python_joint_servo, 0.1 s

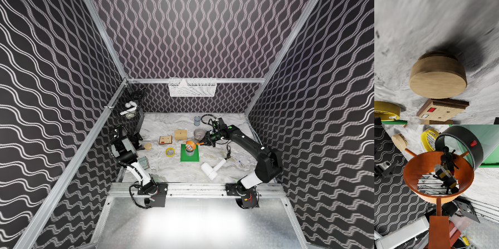R joints 27 90 73 -47 -50 67, 256 -29 200, -9 81 -58, -51 -54 -67, 16. L joints 35 109 82 -68 25 -79, 313 434 85, 17 -38 -91, 91 42 0, 92. Camera -126 58 887, 63 1 -78, 1 -100 -1
right.servo_j([0.480, 1.576, 1.270, -0.816, -0.872, 1.169])
right.gripper.move(0.016)
left.servo_j([0.616, 1.905, 1.433, -1.183, 0.435, -1.378])
left.gripper.move(0.092)

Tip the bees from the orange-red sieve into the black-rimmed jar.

right.servo_j([0.424, 1.668, 1.332, -0.897, -1.035, 1.118])
right.gripper.move(0.009)
left.gripper.move(0.093)
